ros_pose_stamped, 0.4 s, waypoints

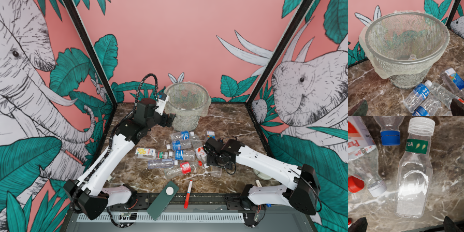R 167 -166 113, 19 -8 -98, -18 -98 5, 83. L 336 112 353, 77 -45 -45, -50 -87 0, 90. Camera -134 71 877, 65 0 -76, 0 -100 0
right_pose: {position: {x: 0.1669, y: -0.1661, z: 0.1134}, orientation: {x: 0.991, y: -0.086, z: 0.100, w: 0.033}}
right_gripper: {position: 0.0829}
left_pose: {position: {x: 0.3361, y: 0.1125, z: 0.3529}, orientation: {x: 0.824, y: -0.221, z: 0.504, w: 0.136}}
left_gripper: {position: 0.0900}

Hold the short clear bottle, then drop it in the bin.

right_pose: {position: {x: 0.1803, y: -0.1830, z: 0.1138}, orientation: {x: 0.983, y: -0.134, z: 0.122, w: 0.025}}
right_gripper: {position: 0.0834}
left_pose: {position: {x: 0.3381, y: 0.1116, z: 0.3432}, orientation: {x: 0.833, y: -0.224, z: 0.489, w: 0.131}}
left_gripper: {position: 0.0906}
